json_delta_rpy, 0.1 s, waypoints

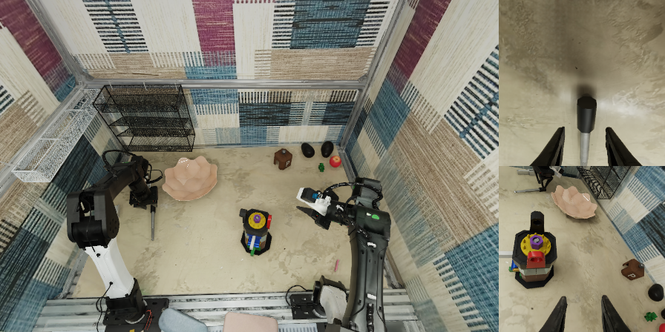R 230 -238 278, 57 67 -49, 82 -44 36, 34. L 375 342 42, 0 3 -100, 22 -98 -3, 39. Camera -132 -73 893, 64 -1 -77, -3 -100 -1

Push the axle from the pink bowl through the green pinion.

{"right": {"position": {"x": -1.0, "y": 0.9, "z": 0.3}, "rotation": {"roll": 0.1, "pitch": -0.2, "yaw": -0.2}, "grip": 0.37}, "left": {"position": {"x": 5.3, "y": -1.9, "z": -22.8}, "rotation": {"roll": 0.1, "pitch": -1.3, "yaw": -0.5}, "grip": 0.41}}
